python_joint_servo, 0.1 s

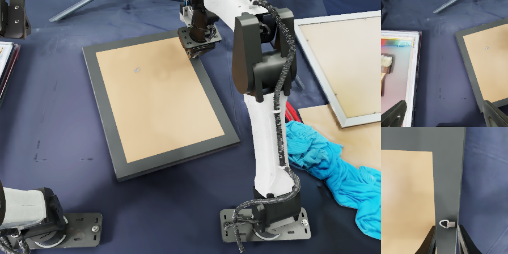R joints 16 137 117 -62 -1 -4, 476 -94 38, 12 5 -99, 34 -94 0, 28. L joints 13 77 98 -83 6 11, 277 276 319, 49 0 -87, 1 -100 0, 94. Camera -122 1 721, 46 -9 -88, -4 -100 8
right.servo_j([0.274, 2.396, 2.038, -1.086, -0.011, -0.066])
right.gripper.move(0.028)
left.servo_j([0.230, 1.340, 1.718, -1.449, 0.109, 0.195])
left.gripper.move(0.094)

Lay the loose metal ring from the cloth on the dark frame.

right.servo_j([0.273, 2.412, 2.062, -1.101, -0.012, -0.058])
right.gripper.move(0.026)
